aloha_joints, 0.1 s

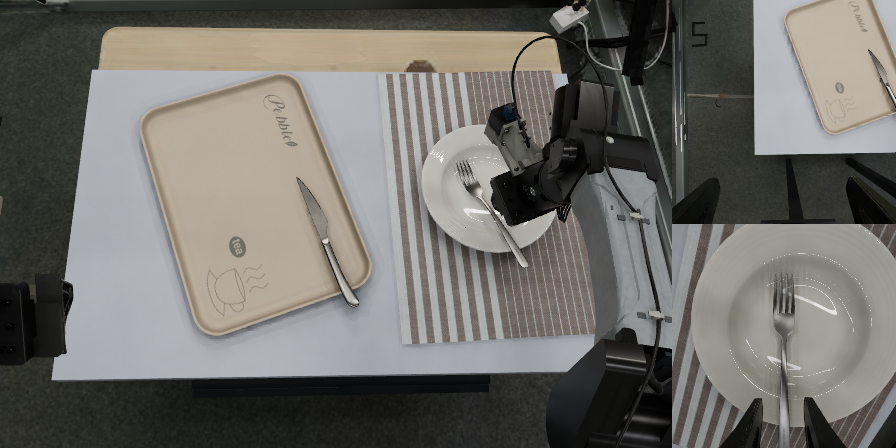R joints -9 120 104 -61 -8 -31, 454 -280 97, 23 10 -97, 38 -92 -1, 31. L joints 12 77 98 -84 7 11, 276 270 304, 48 -2 -88, -1 -100 1, 92. Camera 149 2 852, 33 -5 -94, -2 -100 5
[0.214, 1.341, 1.716, -1.461, 0.119, 0.193, 1.00, -0.165, 2.098, 1.813, -1.072, -0.141, -0.535, 0.33]

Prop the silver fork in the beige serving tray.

[0.214, 1.341, 1.716, -1.461, 0.119, 0.193, 1.00, -0.163, 2.093, 1.724, -0.982, -0.137, -0.531, 0.33]
